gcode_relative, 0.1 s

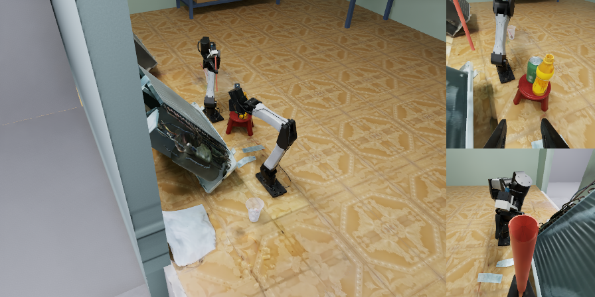R 69 -145 482, 7 97 -22, 100 -7 1, 5. L 32 39 367, -32 -85 -41, -94 35 2, 38. Camera 871 1538 1460, -34 -69 -64, -89 45 0

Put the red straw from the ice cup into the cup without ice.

T1 G91 G1 X12.1 Y-18.3 Z6.6 A-0.3 B0.8 C-7.2 S0.0
T2 G91 G1 X-0.1 Y-0.6 Z-0.7 A0.0 B-0.2 C-0.1 S37.7
